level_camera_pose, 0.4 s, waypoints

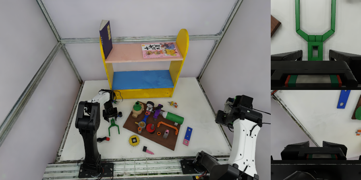R 477 657 322, 22 91 36, -89 3 46, 32. L -186 844 425, 6 96 -26, -97 0 -23, 49. Camera 877, -1 76 65, 100 2 0
R619664330522591536411503546032 L453711356506596474403500477049

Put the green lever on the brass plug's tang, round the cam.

R619664330522590537411503546032 L454714356506597475403500477048
